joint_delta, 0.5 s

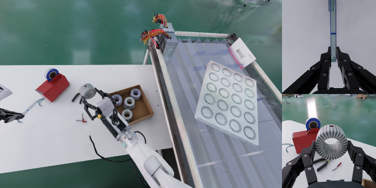R joints 22 -84 -36 68 177 23 91, 426 124 195, 78 61 -13, 61 -79 -1, 62. L joints -89 26 98 -48 64 47 -32, 376 460 65, 21 -14 -97, -53 -84 1, 10. Camera 147 -4 717, 46 -18 -87, -9 -98 15

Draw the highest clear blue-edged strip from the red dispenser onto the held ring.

R500500500500500500500483 L281404519331623661358495
